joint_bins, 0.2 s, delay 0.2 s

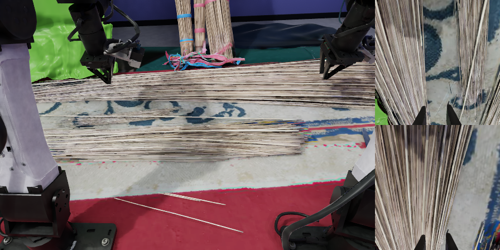R joints -16 117 102 -65 -4 71, 425 -362 111, 21 3 -98, -98 -5 -22, 18. L joints -1 110 93 -65 1 89, 401 247 112, 16 -1 -99, -99 -1 -16, 19. Camera -164 6 432, 75 3 -66, 2 -100 -2

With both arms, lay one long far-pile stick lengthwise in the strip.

128 128 120 139 128 131 51 127 132 121 147 126 125 56
